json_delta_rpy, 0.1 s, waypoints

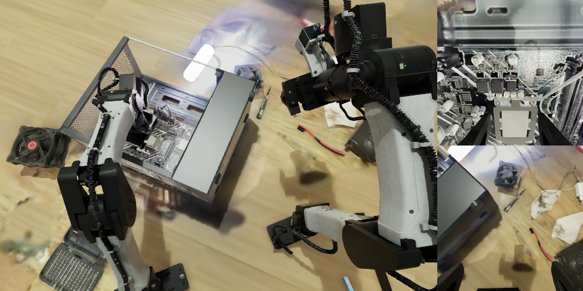R 272 -276 320, 47 -1 -89, -1 -100 1, 94. L 424 122 54, 7 6 -100, 73 -68 1, 52. Camera 57 10 803, 32 -12 -94, -36 -93 0

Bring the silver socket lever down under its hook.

{"right": {"position": {"x": -0.1, "y": 0.0, "z": 0.1}}, "left": {"position": {"x": -2.9, "y": -3.1, "z": 0.5}, "rotation": {"roll": -0.5, "pitch": 0.2, "yaw": 0.2}}}
